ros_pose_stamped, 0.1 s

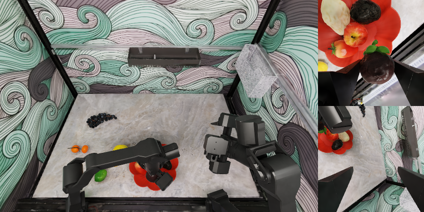R 164 -242 381, 70 29 -65, 71 -19 68, 86. L 119 -30 130, 0 0 -100, -73 -68 0, 55. Camera -128 -56 894, 65 0 -76, -1 -100 0
right_pose: {position: {x: 0.1637, y: -0.2421, z: 0.3811}, orientation: {x: 0.665, y: 0.619, z: 0.392, w: 0.144}}
right_gripper: {position: 0.0860}
left_pose: {position: {x: 0.1190, y: -0.0305, z: 0.1299}, orientation: {x: 0.918, y: -0.397, z: -0.002, w: 0.000}}
left_gripper: {position: 0.0547}

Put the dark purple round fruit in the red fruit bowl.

right_pose: {position: {x: 0.1635, y: -0.2422, z: 0.3812}, orientation: {x: 0.665, y: 0.619, z: 0.392, w: 0.144}}
right_gripper: {position: 0.0855}
left_pose: {position: {x: 0.1190, y: -0.0311, z: 0.1174}, orientation: {x: 0.917, y: -0.399, z: -0.006, w: 0.001}}
left_gripper: {position: 0.0138}
